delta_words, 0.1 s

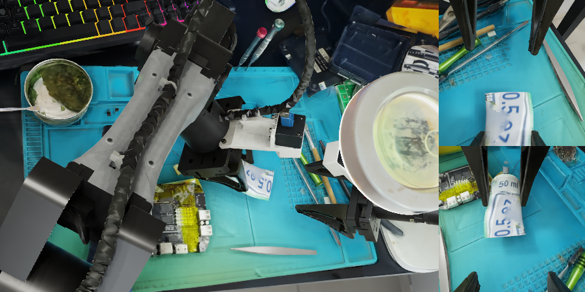R 321 654 228, -75 62 22, 28 1 96, 56. L 233 662 245, 69 68 -25, -25 -10 -96, 38. Camera 707, 27 89 37, 96 -29 0

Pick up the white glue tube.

R close 1 L right 12 down 11 tipaway 3 cw 4 tipright 7 close 10
